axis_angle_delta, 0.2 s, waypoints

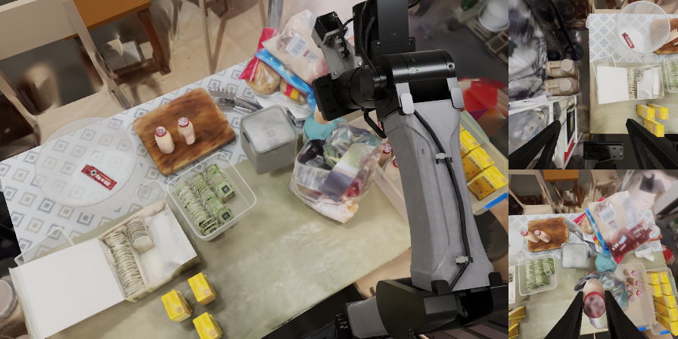R 359 -359 318, 57 -11 -81, -10 -99 7, 30. L 280 291 306, 47 1 -88, 1 -100 -1, 92. Camera 76 -56 828, 38 -21 -90, -48 -88 0

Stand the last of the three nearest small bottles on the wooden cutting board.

right position: 4.2 1.3 -0.1; rotation: -0.40 -0.40 -0.82 4.7; gripper: 2.0
left position: 0.0 0.0 0.0
